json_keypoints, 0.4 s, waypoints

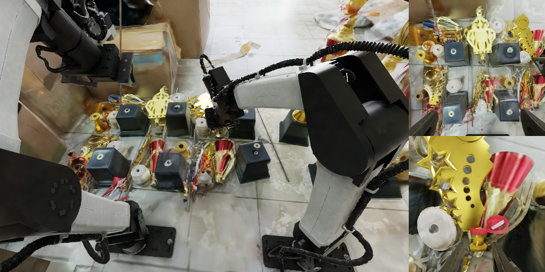R 370 16 59, 44 18 -88, 30 -95 -4, 32. L 272 259 294, 44 0 -90, 1 -100 0, 94. Camera -83 3 550, 62 9 -78, 9 -100 -4
{"right": {"points": [316.2, -5.0, 164.0, 361.7, 41.4, 59.8, 377.5, -8.5, 57.6]}, "left": {"points": [219.9, 259.2, 402.1, 273.1, 202.2, 294.6, 271.9, 316.2, 294.0]}}

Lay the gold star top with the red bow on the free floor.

{"right": {"points": [316.4, -3.5, 155.3, 363.1, 42.8, 51.5, 378.6, -7.1, 49.4]}}
